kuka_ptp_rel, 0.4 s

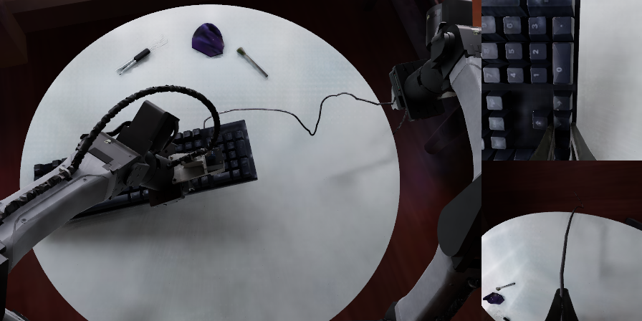R joints -6 114 106 -71 -3 72, 423 -346 154, 19 4 -98, -96 -22 -19, 2. L joints -33 99 65 -34 19 43, 290 54 81, 11 -46 -88, -98 -17 -3, 17. Camera 21 0 868, 37 -6 -93, -2 -100 5

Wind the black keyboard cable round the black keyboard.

R: PTP_REL {A1 0.94, A2 -9.88, A3 -5.84, A4 -3.71, A5 -2.85, A6 -2.81}
R: GRIP(0.0)
L: PTP_REL {A1 -1.04, A2 6.36, A3 5.93, A4 0.26, A5 -1.84, A6 -2.87}
L: GRIP(0.0)
